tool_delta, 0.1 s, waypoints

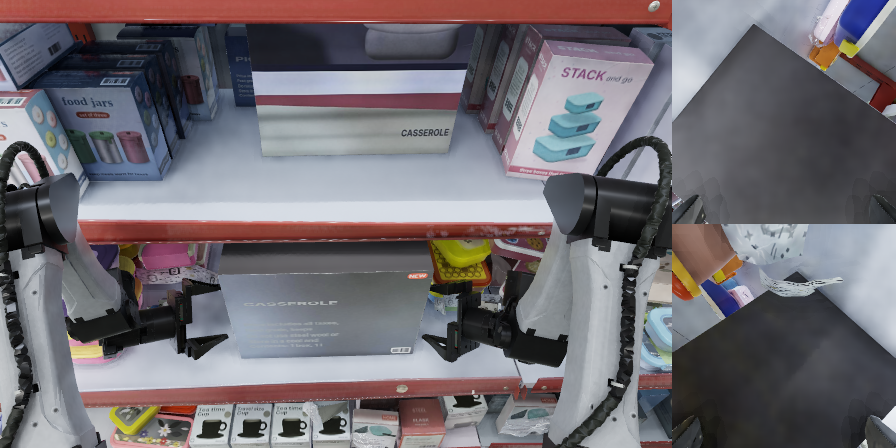R 182 656 457, -67 48 57, 1 77 -63, 93. L -210 656 454, 83 33 45, -1 -79 61, 93. Camera 428, 1 68 73, 100 -1 0

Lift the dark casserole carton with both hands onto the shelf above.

R499501500500499499500 L499498500501499498500
